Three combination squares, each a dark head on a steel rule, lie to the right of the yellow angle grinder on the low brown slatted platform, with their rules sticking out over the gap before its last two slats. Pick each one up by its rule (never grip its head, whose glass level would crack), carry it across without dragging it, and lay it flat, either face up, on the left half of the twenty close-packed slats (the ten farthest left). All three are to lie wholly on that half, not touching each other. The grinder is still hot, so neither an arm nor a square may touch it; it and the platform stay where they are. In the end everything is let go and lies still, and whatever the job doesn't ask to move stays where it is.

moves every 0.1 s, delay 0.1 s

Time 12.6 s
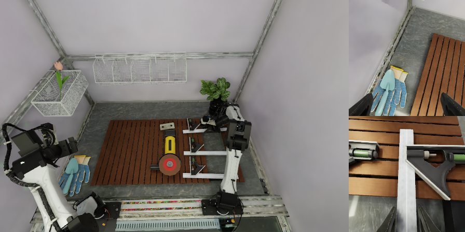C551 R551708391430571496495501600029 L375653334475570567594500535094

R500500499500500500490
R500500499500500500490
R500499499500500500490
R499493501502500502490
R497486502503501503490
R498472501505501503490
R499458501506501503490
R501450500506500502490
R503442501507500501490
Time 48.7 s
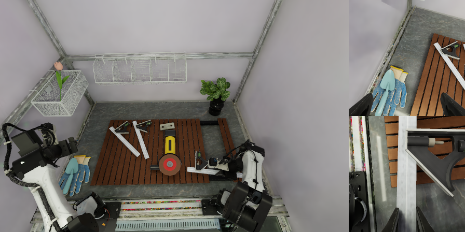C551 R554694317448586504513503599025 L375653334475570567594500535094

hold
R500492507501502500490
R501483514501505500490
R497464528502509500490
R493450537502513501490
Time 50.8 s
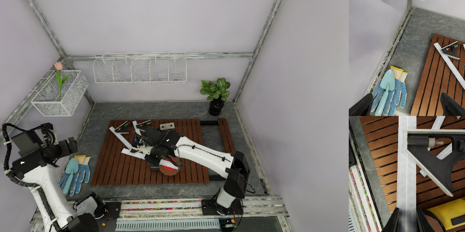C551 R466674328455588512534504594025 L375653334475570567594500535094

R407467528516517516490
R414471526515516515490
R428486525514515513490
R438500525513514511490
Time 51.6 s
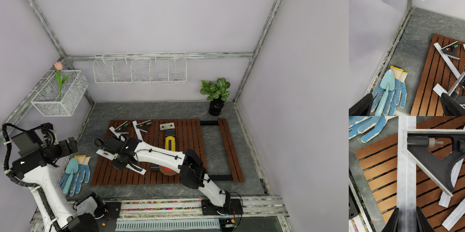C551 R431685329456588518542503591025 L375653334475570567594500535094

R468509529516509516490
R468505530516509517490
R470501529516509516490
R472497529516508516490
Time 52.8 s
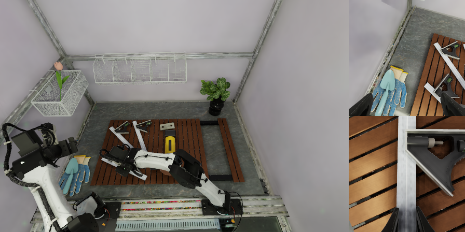C551 R429707329457589517543504590025 L375653334475570567594500535094

R490500511507504505490
R490500511507504505490
R490500512507505505490
R490500511507504505490
R490499511507504505490
R491499510506504504490
R492498509505503504490
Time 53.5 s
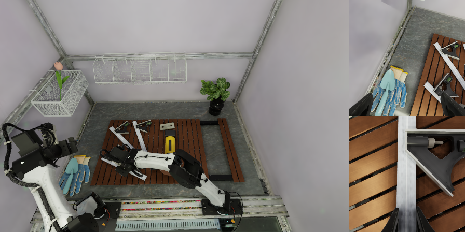C551 R429708330455588518543503590025 L375653334475570567594500535094

R494496507504503503490
R496495506504502502490
R497495505503501502490
R498494504
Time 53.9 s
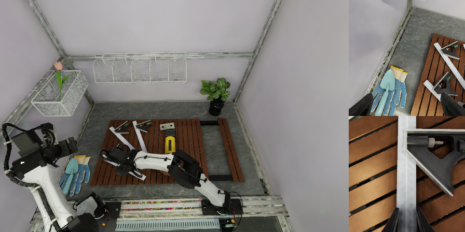C551 R428708331455587521545502589025 L375653334475570567594500535094

R498494503
R498494503
R498495502
R498495502
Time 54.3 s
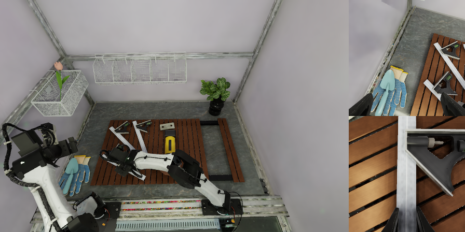C551 R427708331454586522545501589025 L375653334475570567594500535094

R498495502
R499495501
R499495501
R499495501
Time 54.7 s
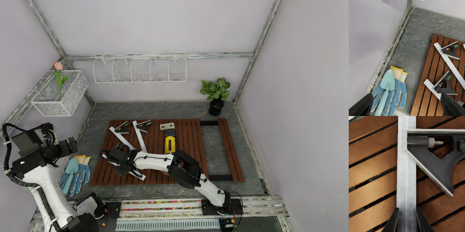C551 R427708332454586522546501589025 L375653334475570567594500535094

R499495501
R499495501
R499495501
R499495500
R499496500500500501514
R499496500500500501514
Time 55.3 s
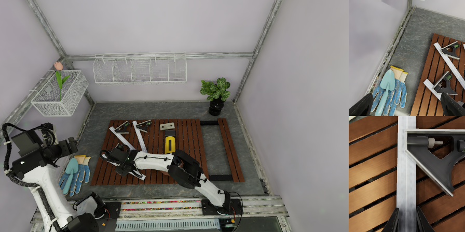C551 R427708332454586523545501589026 L375653334475570567594500535094

R500496500500500500510
R504501497498500498500
R506505496497500496500
R506506496497500496500
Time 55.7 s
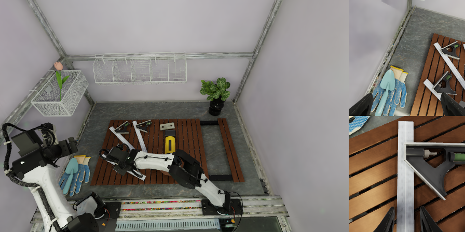C551 R426705333451583525545500589037 L375653334475570567594500535094

R507497495497500497500
R508489494498500497500
R511469493
R513449493
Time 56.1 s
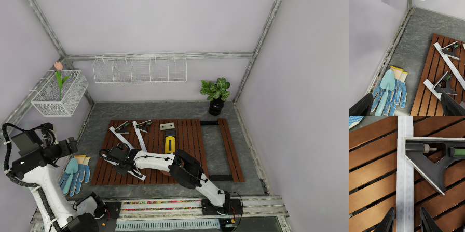C551 R427704332454585524545500589037 L375653334475570567594500535094

R515439493499500500509
R517439492499500500509
R517458491498500497509
R516477491497500495500
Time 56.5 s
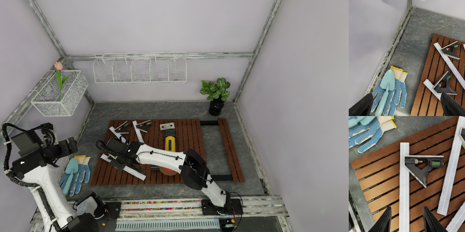C551 R429682332449582525545501589047 L375653334475570567594500535094

R513497492497500493500
R510508493497500494500
R506510494497500495500
R503509495498500497500
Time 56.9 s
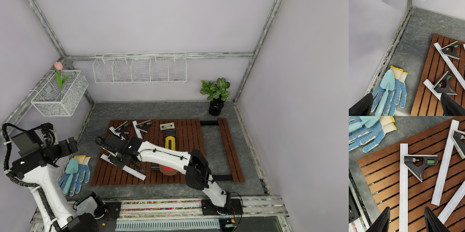C551 R432677331451584525545500589050 L375653334475570567594500535094

R502508496498500497500
R501507496
R500506496
R499505497
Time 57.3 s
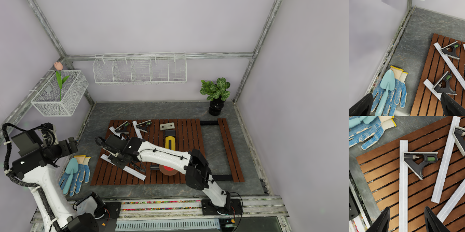C551 R433678331453585524545500589050 L375653334475570567594500535094

R498505498
R498506498
R499506499
R499506499
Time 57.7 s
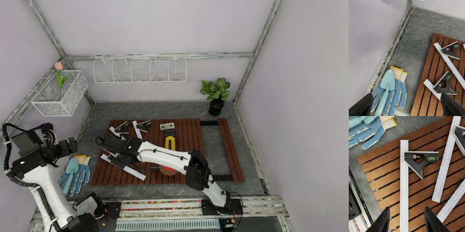C551 R433678330453585524546500589050 L375653334475570567594500535094

R499506500
R499505500
R499504500
hold
hold
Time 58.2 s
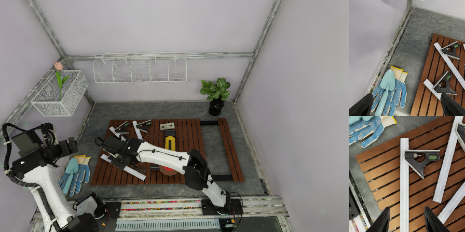C551 R433679330454586523546500589050 L375653334475570567594500535094

hold
hold
hold
hold
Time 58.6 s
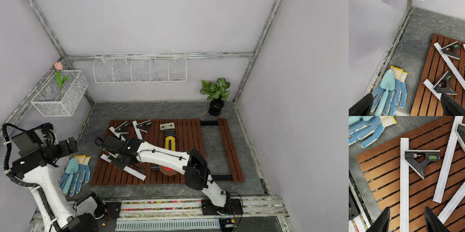C551 R433679330454586523546500589050 L375653334475570567594500535094

hold
hold
hold
hold
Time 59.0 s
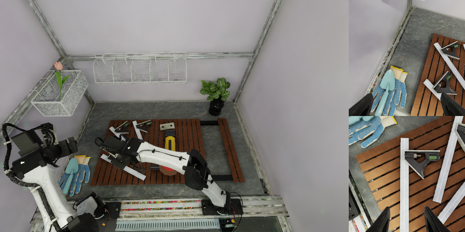C551 R433679330454586523546500589050 L375653334475570567594500535094

hold
hold
hold
hold
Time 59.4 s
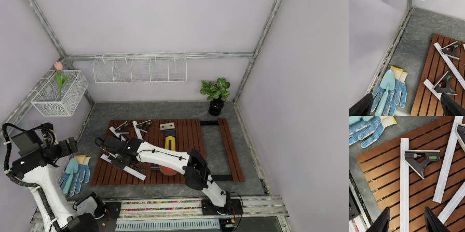C551 R433679330454586523546500589050 L375653334475570567594500535094

done
